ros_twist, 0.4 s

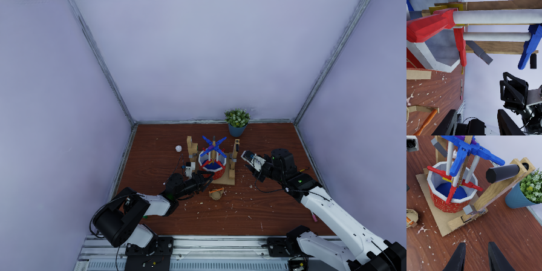R 290 -135 220, 65 49 -58, 75 -57 35, 30. L 258 35 151, 47 -88 -12, 6 -10 99, 50. Camera -104 50 895, 64 3 -77, 1 -100 -3

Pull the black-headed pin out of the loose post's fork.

right_twist: {linear: {x: -0.010, y: 0.000, z: 0.061}, angular: {x: 0.20, y: 0.22, z: -0.65}}
right_gripper: {position: 0.031}
left_twist: {linear: {x: 0.000, y: 0.000, z: 0.000}, angular: {x: 0.00, y: 0.00, z: 0.00}}
left_gripper: {position: 0.050}
